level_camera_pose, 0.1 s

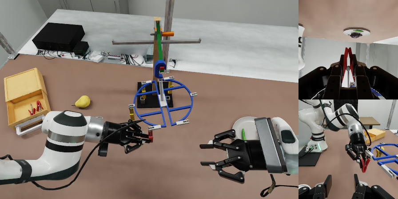R 159 481 136, -90 43 11, 13 0 99, 46. L -10 611 236, 91 41 0, -3 7 100, 18. Camera 839, 0 82 57, 100 0 0
R540620284410543511513500599046 L498653309591541500497507600018

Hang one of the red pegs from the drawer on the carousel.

R540620284410542512513500599046 L497653309591541500497508600000
